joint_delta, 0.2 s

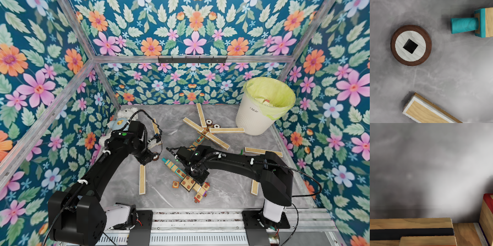R joints 60 109 82 -61 -1 100, 173 5 67, -3 2 -100, -64 -77 1, 30. L joints -8 78 60 -59 7 38, 264 251 135, 20 -14 -97, -72 -69 -5, 58. Camera -46 62 799, 62 0 -78, 0 -100 0

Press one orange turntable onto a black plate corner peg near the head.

R500498497503500500470 L500500500500500500501
